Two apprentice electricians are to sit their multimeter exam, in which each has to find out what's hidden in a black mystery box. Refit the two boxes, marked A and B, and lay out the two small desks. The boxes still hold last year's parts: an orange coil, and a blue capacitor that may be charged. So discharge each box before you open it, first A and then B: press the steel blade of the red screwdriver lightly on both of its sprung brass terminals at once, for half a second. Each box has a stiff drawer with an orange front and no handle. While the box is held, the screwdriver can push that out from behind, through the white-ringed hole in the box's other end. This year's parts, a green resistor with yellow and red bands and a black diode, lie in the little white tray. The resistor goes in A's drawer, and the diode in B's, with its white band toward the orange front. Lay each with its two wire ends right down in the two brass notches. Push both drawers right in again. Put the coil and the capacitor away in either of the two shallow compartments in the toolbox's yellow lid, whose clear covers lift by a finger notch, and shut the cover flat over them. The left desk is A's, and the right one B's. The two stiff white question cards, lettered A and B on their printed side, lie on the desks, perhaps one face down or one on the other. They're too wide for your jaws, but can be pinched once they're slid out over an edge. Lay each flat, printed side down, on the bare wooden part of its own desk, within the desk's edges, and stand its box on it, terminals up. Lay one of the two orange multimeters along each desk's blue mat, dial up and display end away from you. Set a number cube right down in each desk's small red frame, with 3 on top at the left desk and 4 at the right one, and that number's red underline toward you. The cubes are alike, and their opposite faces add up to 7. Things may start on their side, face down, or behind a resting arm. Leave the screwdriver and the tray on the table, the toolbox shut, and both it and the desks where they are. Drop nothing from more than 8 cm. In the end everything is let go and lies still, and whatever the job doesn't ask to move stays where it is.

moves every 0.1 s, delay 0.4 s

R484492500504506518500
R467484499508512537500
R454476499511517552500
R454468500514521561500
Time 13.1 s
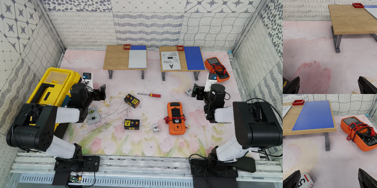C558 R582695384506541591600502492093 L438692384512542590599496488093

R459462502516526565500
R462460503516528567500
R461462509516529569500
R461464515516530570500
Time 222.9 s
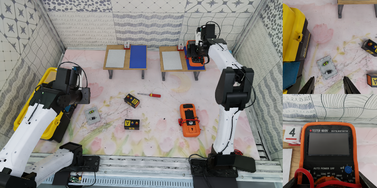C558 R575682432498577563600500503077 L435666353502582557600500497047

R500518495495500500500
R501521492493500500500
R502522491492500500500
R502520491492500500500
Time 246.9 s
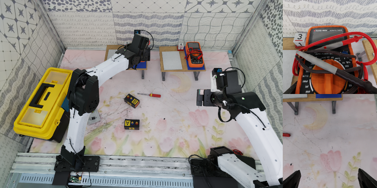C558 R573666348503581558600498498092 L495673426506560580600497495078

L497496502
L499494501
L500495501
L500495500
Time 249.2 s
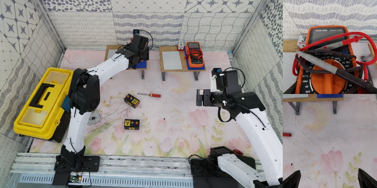C558 R572666349502581558600499498092 L493672430503557582600498498078

L503538495493502502490
L502533495494501501490
L502531496495501501490
L502529497495501501490
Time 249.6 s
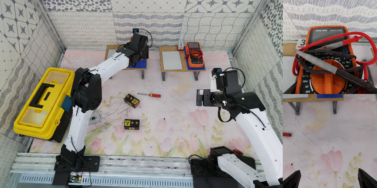C558 R572666349502581558600499498092 L493676431502559580600499498078

L502528497495501501490
L502527497495501501490
L502527497495501501490
L501526496495501501516
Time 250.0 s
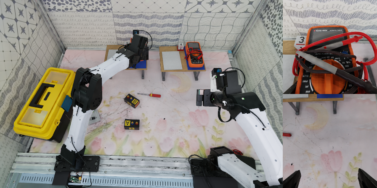C558 R572666349502581558600499498092 L493678431502560580600499498078

L501519496496501501516
L501509497498501500514
L499510495496501501500
L497514492494501502500
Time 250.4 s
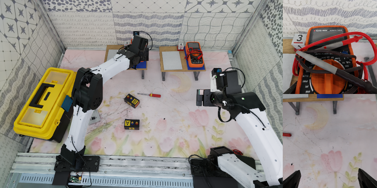C558 R572666349502581558600499498092 L493682431502562579600500498078

L497515492493501503500
L498514492493501503500
L498512493495501502500
L499508496497500501500
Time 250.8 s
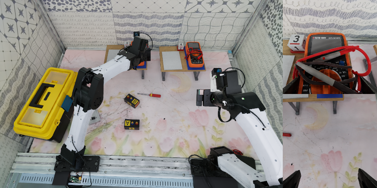C558 R572666349502581558600499498092 L494681433503558581600497498091

L499505498
hold
hold
hold
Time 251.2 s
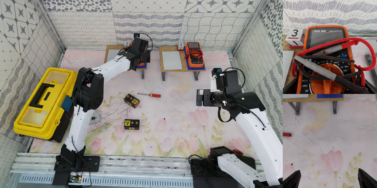C558 R572666349502581558600499498092 L493684431503562578600499497091

hold
L502493498
L504486496500501500500
L502479494
L501470495
L502461495
L504453496504500498500
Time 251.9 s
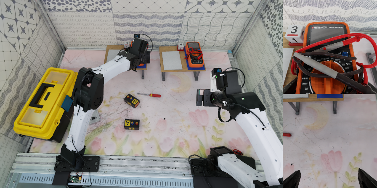C558 R572666349502581558600499498092 L493685430502564577600500497091

L504449494505500498500
L504446494505500498500
L499442486505500498474
L494439479505499498474
